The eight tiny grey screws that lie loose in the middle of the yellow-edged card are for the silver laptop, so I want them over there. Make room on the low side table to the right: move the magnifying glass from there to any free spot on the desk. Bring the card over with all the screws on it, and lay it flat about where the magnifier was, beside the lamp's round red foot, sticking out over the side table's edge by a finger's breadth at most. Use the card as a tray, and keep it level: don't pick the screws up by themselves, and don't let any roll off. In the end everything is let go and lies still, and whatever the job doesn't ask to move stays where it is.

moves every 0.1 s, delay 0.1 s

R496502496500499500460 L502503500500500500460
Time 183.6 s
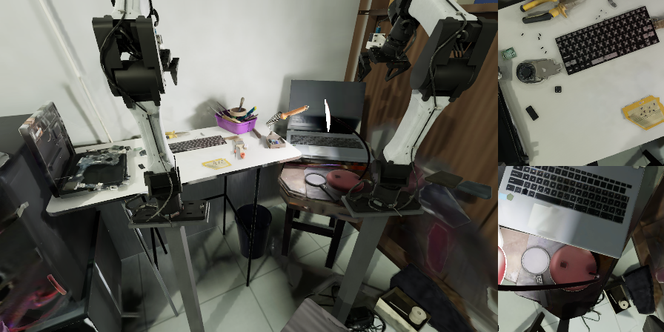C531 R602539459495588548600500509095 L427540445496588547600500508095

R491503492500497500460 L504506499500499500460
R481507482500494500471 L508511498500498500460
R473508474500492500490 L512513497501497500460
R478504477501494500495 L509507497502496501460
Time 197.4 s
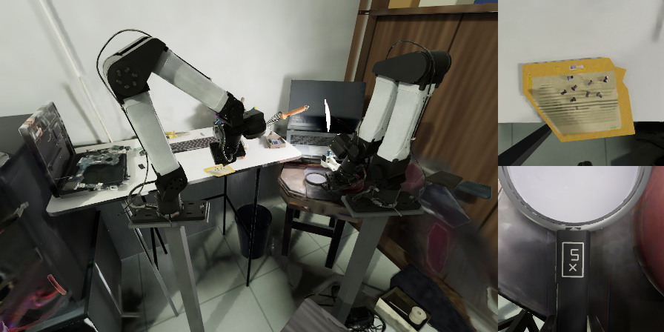C531 R578637433487593535595501532021 L476603425478586547591501541000

R497493511504500501490 L501494495
R497493511504500501490 L501494495
R497493511504500501490 L501494496
R497493511504500501490 L501494496
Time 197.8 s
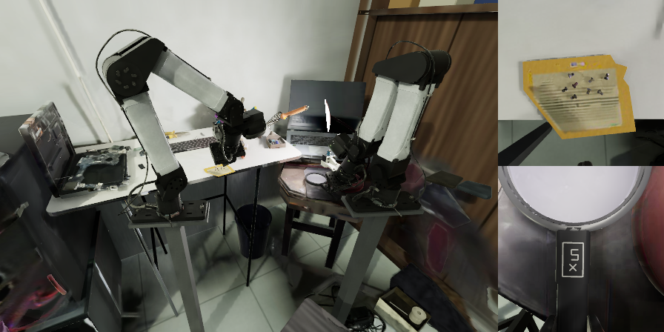C531 R578637433487593535595501532021 L476603425478586546591501541000

R497494510504500501490 L501494496
R498496508 L501494496
R499498504 L501494497
R499499503 L501494497
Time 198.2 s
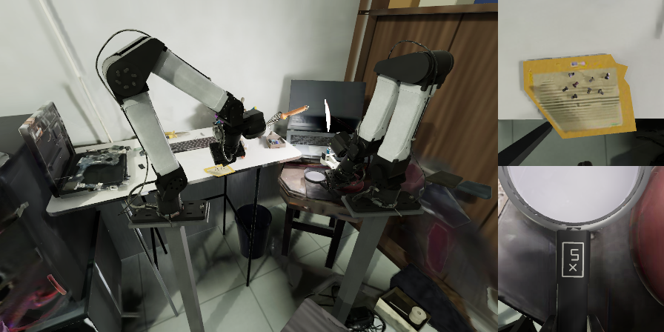C531 R577636435487592538595501532021 L476603425478586546591501541000

R499499503 L501495497
R500499503 L501497497
R500499503 L501497497
R499499503 L501497498
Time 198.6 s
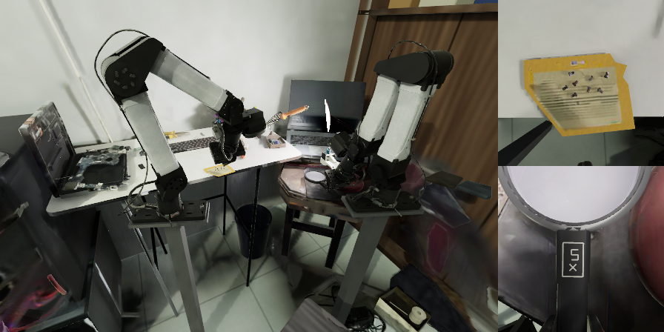C531 R577636435487592538595501532021 L476602424479586546591501541000

R499499503 L501497498
R499499503 L501497498
R500499503 L501497498
R499499503 L501497498
R499499503 L501497498
R499498503 L500498498
R499499503
R500499503
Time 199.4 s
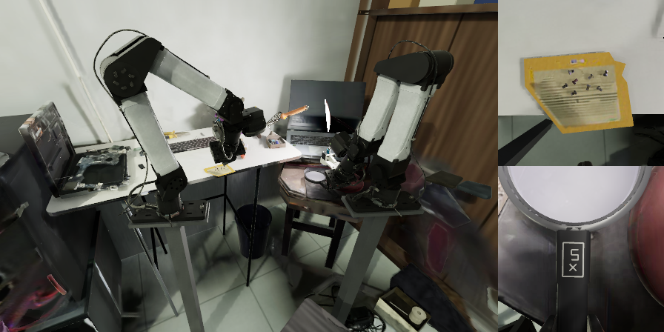C531 R577636435487592538595501532021 L477602424479587545591501541000

R500499503
R499499503
R496496500501497500490 L500500500500501502528
R494493498501495500490 L500500500501502504528
R488487491501489500490 L500500501501504509518
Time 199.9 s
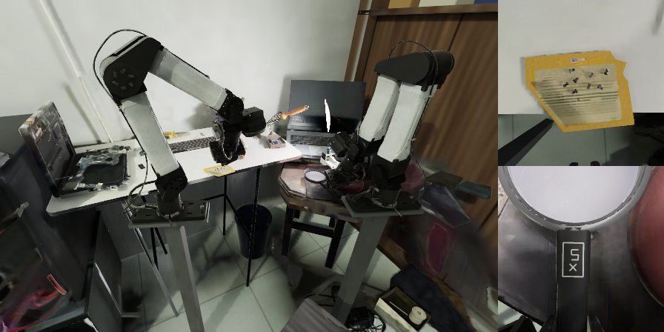C531 R577635435486592538595501532021 L477602424479587545591501540018

R483483483500484500490 L498501502501506514500
R479480474499480499490 L496502503502508519500
R479480467497478498490 L493501504503509522500
R487489471495482497490 L492500504503508519500
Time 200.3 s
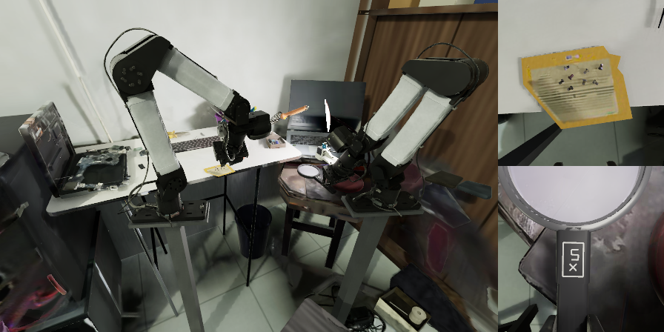C531 R570628432478589541588501547021 L478602423474585546593510535027

R489486474494485496490 L491499505503508520500
R486482475494485495490 L491498505504509521500
R484480479495486497490 L492499505503509520500
R484474486497490498490 L492499505503509520500
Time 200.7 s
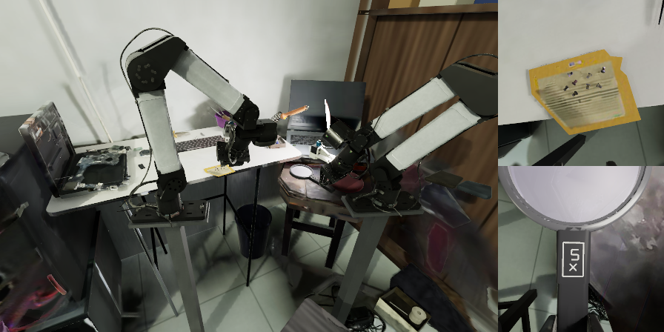C531 R564621425472590535578500562021 L478602423465580549593524528027

R486473489496493497490 L492498505503509520500
R485471490496494497490 L493498505503509520500
R481467496498495498490 L492497505503510521500
R481467500498497498490 L491497505503510521500
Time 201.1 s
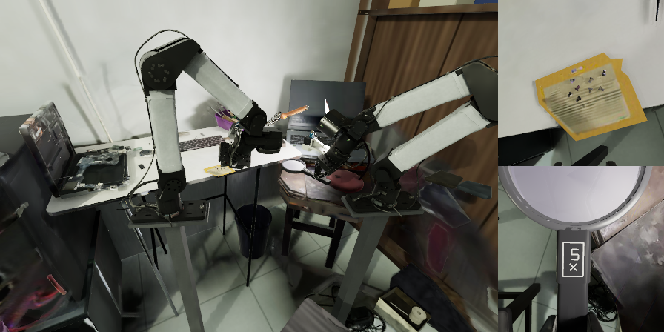C531 R557611423469590531572501570021 L478603424458573553591537521027

R481469501498497497490 L492497505503510522500
R477474507498496497490 L492497505503510522500
R474478512498495497490 L493497505503510523500
R474483514499495498490 L492496504503510522500
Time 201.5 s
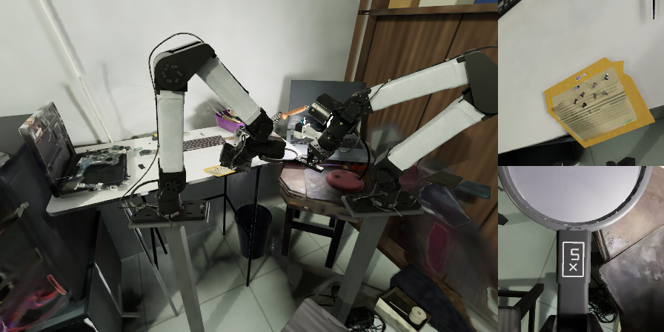C531 R549601425469591529569501573021 L477603424451565558585551514027

R470488518499493499490 L493496504503510522500
R467491522499491500490 L492495504503510521500
R463494525499490500490 L493495505502510522500
R472494519500492502490 L493495504502508518500
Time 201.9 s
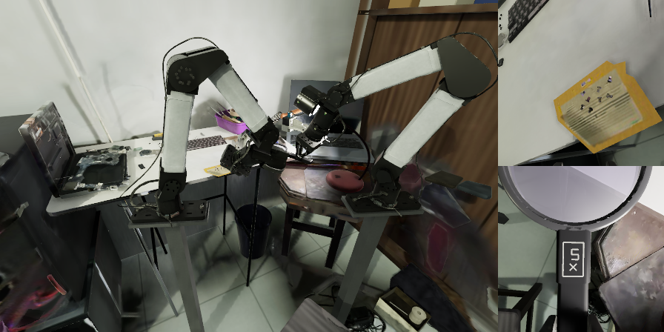C531 R540598431471592526565499576021 L477603424447557563577563508027

R470493520501491503490 L494496504502508518500
R467493523501491504490 L494497503502508519500
R460493529500490503490 L494498503502509521500
R469494522500492503490 L494498503501508518500
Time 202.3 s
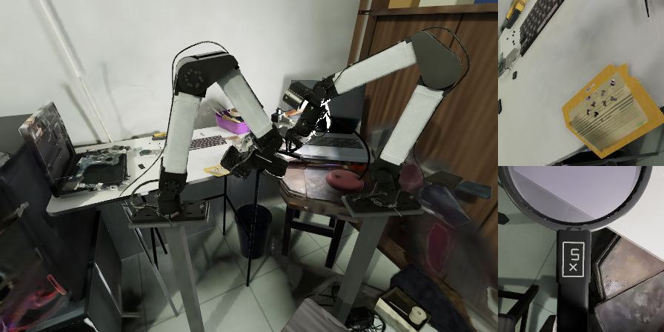C531 R532597437470592524560499580021 L477603424444549567569572505027

R468494520500491504490 L494498503502508518500
R466495520500490503490 L495499502502509519500
R460496525499489502490 L495501501502510522500
R470498517499491502490 L495499501501508518500
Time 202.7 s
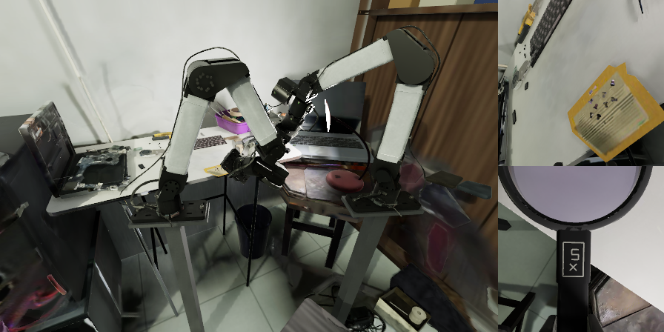C531 R522595445467592523554499584021 L477604424443542571560580501027

R471500512499491502490 L496499502502508517500
R468502509498490501490 L496500501502508518500
R458503512498488501490 L496503500502509521500
R453505509498487501490 L496504499502509522500
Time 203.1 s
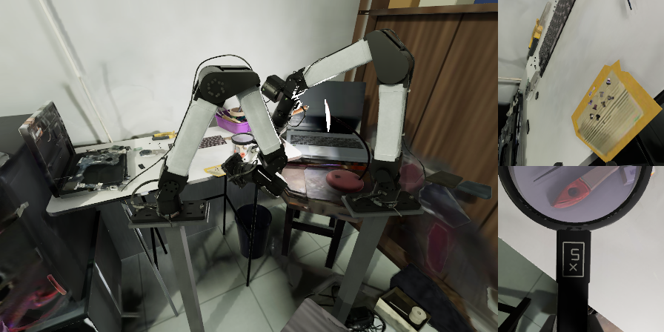C531 R513594451465591521548498588021 L477606424443534575550587498027

R453506501498486501490 L496503500502509521500
R452507496497485500490 L497502500502510521500
R466506494497488500490 L496499501502508516500
R466508495497489500490 L496499500502508517500
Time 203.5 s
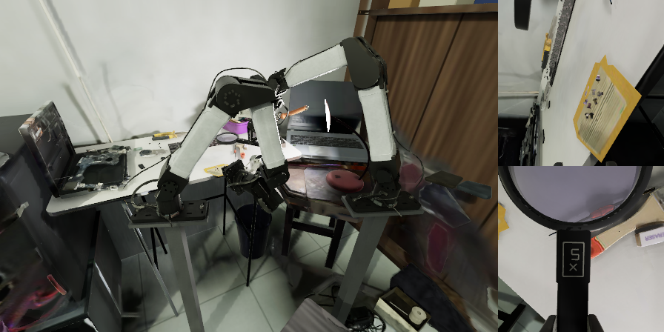C531 R498595455463591518539498592021 L477609423445525580535593495027

R465509495497489500490 L497500500502508518500
R455510497497487500490 L496503499502509521500
R466510494496489500490 L496501500501507518500
R469514493496490500490 L496500500501507517500
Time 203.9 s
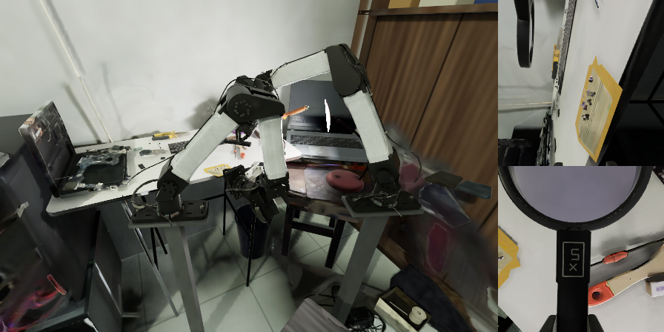C531 R487596457461591515531497595021 L478611423448517584524597495027

R469517493496491499490 L497499500501507517500
R465517495496491500490 L496500499501507517500
R467522493496492500490 L495500499501506516500
R475523491496493499490 L495498500501505514500
